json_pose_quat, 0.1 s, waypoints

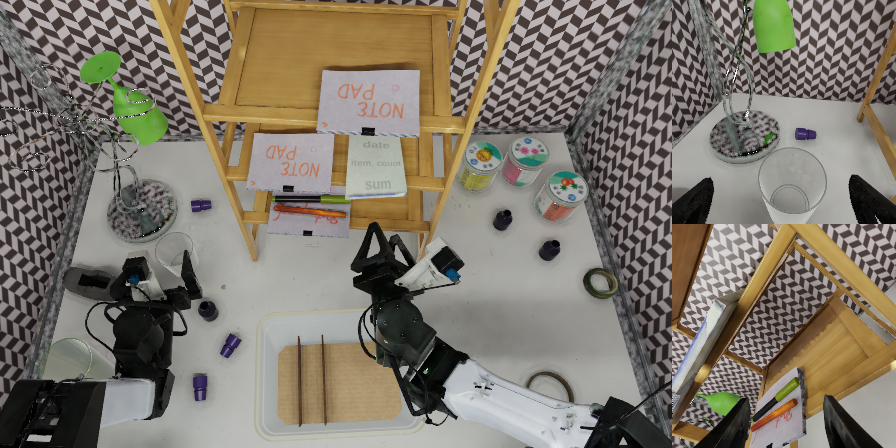R 354 -80 251, 100 2 -3, -1 -62 -79, 55. L 375 316 125, 98 14 -14, 14 -99 2, 95. Camera 15 -3 941, 47 0 -88, -2 -100 -1
{"right": {"position": [0.354, -0.080, 0.251], "rotation": [0.311, -0.650, 0.307, -0.621], "gripper": 0.055}, "left": {"position": [0.375, 0.316, 0.125], "rotation": [0.039, -0.752, -0.059, -0.656], "gripper": 0.095}}

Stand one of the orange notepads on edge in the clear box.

{"right": {"position": [0.355, -0.029, 0.289], "rotation": [0.380, -0.587, 0.426, -0.574], "gripper": 0.047}}
